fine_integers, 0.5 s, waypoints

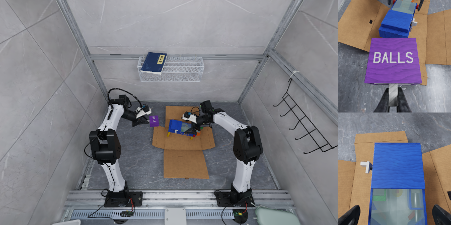R 406 -59 120, 8 75 -66, 100 -10 1, 93. L 396 199 181, 10 -73 -67, -99 -15 1, 9. Camera -114 64 889, 64 -1 -77, 0 -100 1
40588,-5892,11966,-18076,-16487,-8351,9334,39601,19882,18119,18810,-15991,8152,950

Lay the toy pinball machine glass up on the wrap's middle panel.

41018,-4778,9005,-18352,-16249,-8177,9414,39617,19878,18131,18800,-15999,8167,0
